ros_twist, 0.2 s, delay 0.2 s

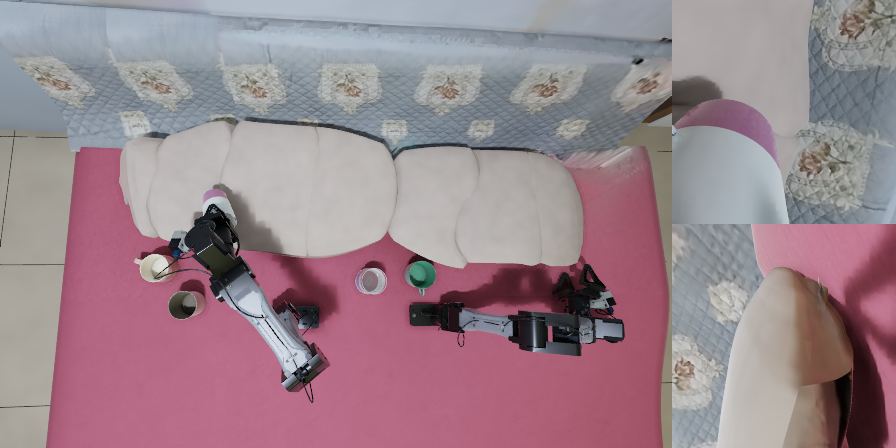R 135 -647 131, 94 -23 -26, -26 6 -96, 92. L 295 426 299, 79 29 -55, 48 28 83, 6. Camera 117 200 1220, 15 -9 -98, -1 -100 9

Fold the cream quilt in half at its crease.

right_twist: {linear: {x: 0.092, y: 0.004, z: -0.003}, angular: {x: -0.02, y: 0.00, z: -0.01}}
right_gripper: {position: 0.092}
left_twist: {linear: {x: -0.147, y: 0.020, z: -0.009}, angular: {x: -0.01, y: 0.47, z: -0.09}}
left_gripper: {position: 0.000}
